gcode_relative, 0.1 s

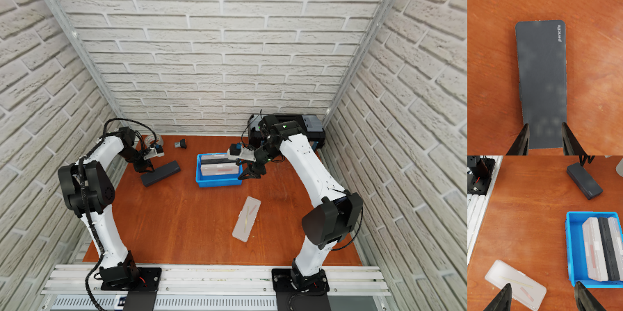R 314 -83 263, -7 68 -73, 99 11 1, 60. L 445 346 84, 14 -26 -96, -85 -53 2, 32. Camera -48 -57 800, 63 0 -78, 0 -100 1

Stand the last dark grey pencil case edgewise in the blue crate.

T1 G91 G1 X0.0 Y0.0 Z0.0 A0.0 B0.0 C0.0 S60.0
T2 G91 G1 X-0.5 Y1.8 Z-0.8 A0.0 B0.0 C0.2 S32.0
